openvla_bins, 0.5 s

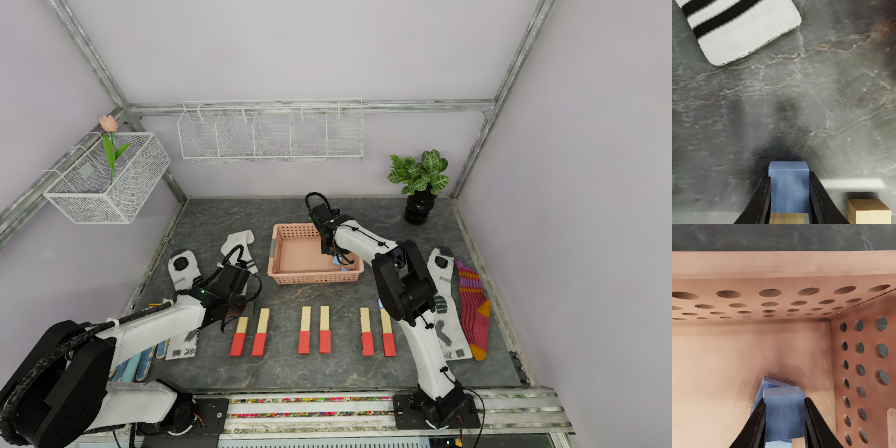R 12 81 910, 11 24 97, 99 -7 -10, 28. L -275 243 801, 1 26 97, 100 -1 -1, 26. Camera 790, 0 -64 -77

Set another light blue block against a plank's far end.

128 128 128 128 128 128 0 128 128 128 128 128 128 0
